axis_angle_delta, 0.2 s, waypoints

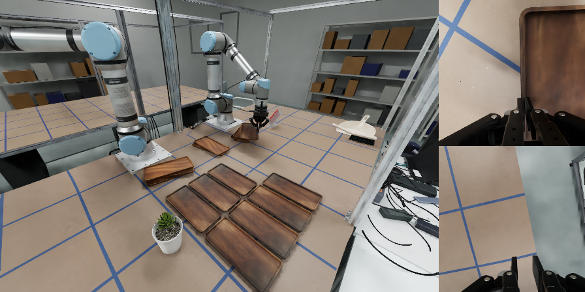R -126 -871 346, 0 0 -100, -98 19 0, 22. L 393 263 98, -1 1 -100, -82 -58 1, 6. Camera 958 -691 592, -61 62 -50, 72 70 0

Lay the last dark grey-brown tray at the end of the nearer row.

right position: -0.1 0.0 0.0; rotation: 0.56 0.57 -0.60 0.1; gripper: 2.2
left position: 7.3 -7.9 -0.7; rotation: 0.02 -0.01 1.00 23.6; gripper: 0.0
